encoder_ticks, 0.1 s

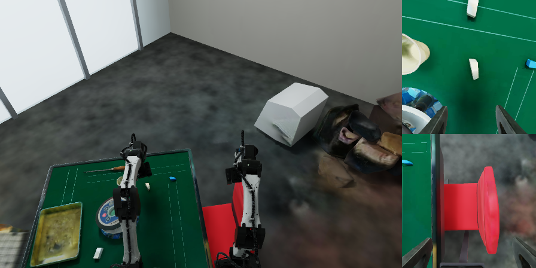R joints -13 77 99 -84 -6 -11, 276 -273 306, 47 0 -88, -1 -100 -1, 94. L joints -5 124 119 -72 0 -16, 469 187 133, 21 -1 -98, 19 -98 5, 56. Camera -439 4 1328, 70 -10 -71, -14 -99 0
1905,2928,3171,1092,1978,1928,94,1987,3463,3400,1228,2045,1862,56

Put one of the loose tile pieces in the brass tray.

1905,2928,3171,1092,1978,1928,94,1979,3565,3482,1199,2044,1814,56
